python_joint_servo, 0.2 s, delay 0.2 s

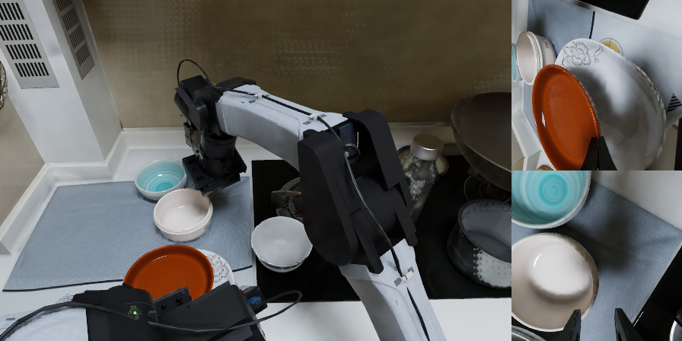R joints 35 134 123 -60 0 6, 436 75 88, 26 19 -95, 49 -87 -4, 32. L joints -66 64 33 -45 -39 5, 176 93 81, 66 8 -75, -68 -38 -63, 3. Camera -64 -11 569, 75 0 -66, -2 -100 -2
right.servo_j([0.611, 2.340, 2.145, -1.051, -0.004, 0.100])
right.gripper.move(0.032)
left.servo_j([-1.157, 1.118, 0.575, -0.781, -0.687, 0.082])
left.gripper.move(0.003)

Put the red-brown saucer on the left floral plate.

right.servo_j([0.613, 2.437, 2.164, -0.975, -0.009, 0.098])
left.servo_j([-1.233, 1.266, 0.447, -0.561, -0.738, -0.017])
left.gripper.move(0.000)
